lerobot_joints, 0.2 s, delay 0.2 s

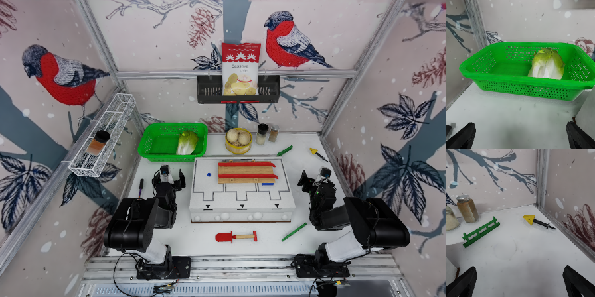R joints -2 90 11 68 14 6, 356 -359 117, 94 -28 -19, -30 -95 -6, 93. L joints -2 90 13 66 -11 -1, 371 328 125, 97 17 -18, 17 -98 -3, 93. Camera -113 78 878, 65 -1 -76, -1 -100 0
{"right_j1.pos": -2.4, "right_j2.pos": 90.2, "right_j3.pos": 10.8, "right_j4.pos": 68.3, "right_j5.pos": 14.3, "right_j6.pos": 5.8, "right_grip.pos": 100, "left_j1.pos": -1.8, "left_j2.pos": 90.4, "left_j3.pos": 13.5, "left_j4.pos": 66.4, "left_j5.pos": -11.4, "left_j6.pos": -0.6, "left_grip.pos": 100}

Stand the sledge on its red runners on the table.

{"right_j1.pos": -2.4, "right_j2.pos": 90.2, "right_j3.pos": 10.8, "right_j4.pos": 68.3, "right_j5.pos": 14.3, "right_j6.pos": 5.8, "right_grip.pos": 100, "left_j1.pos": 1.2, "left_j2.pos": 80.8, "left_j3.pos": 19.4, "left_j4.pos": 40.1, "left_j5.pos": 5.6, "left_j6.pos": 8.8, "left_grip.pos": 95}
